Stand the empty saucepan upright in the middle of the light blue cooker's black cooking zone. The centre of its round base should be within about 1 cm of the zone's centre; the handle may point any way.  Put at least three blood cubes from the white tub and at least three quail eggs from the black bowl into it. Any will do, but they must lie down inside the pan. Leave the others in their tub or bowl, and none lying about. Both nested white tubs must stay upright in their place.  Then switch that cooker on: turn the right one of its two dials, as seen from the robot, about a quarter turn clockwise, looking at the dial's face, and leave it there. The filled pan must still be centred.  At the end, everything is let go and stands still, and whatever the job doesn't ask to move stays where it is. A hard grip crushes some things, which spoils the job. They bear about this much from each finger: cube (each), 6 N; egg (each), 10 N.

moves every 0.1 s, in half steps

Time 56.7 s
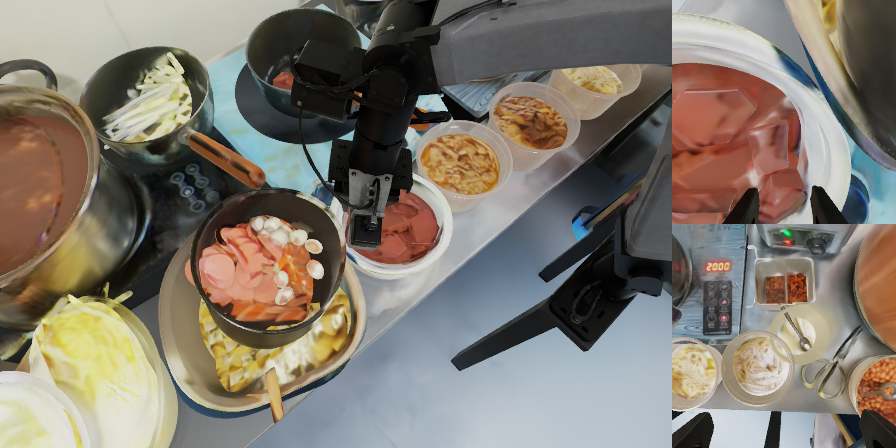C563 R651571431470589534575501566092 L507625320488598486401489509034

L516486489
L516498491498498494500
L515504494498498492500
L510504497
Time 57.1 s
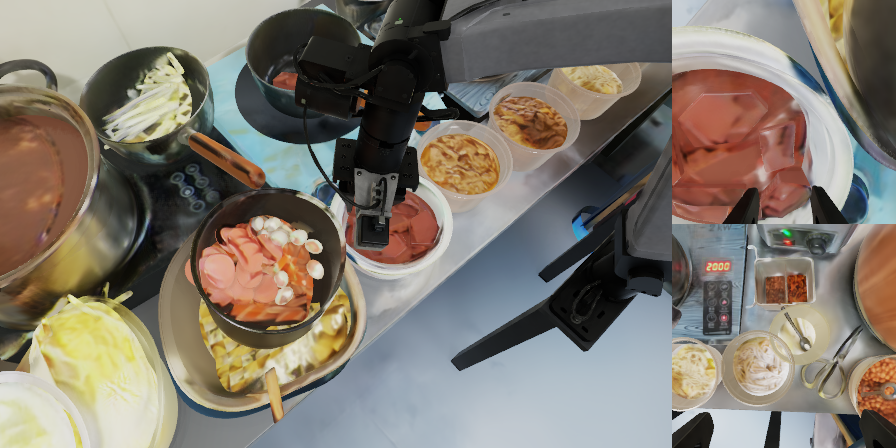C563 R651571431470589534575501566092 L509624319489598485401490507034

L506502498
hold
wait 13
L497506497
L498510494
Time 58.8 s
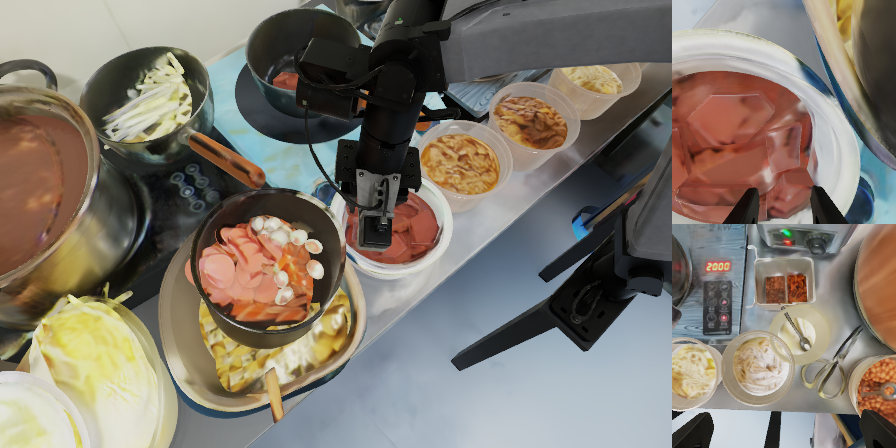C563 R651571431470589534575501566092 L509624318490598485401491507034

L500516492
L502520491
L502524491
L496520495
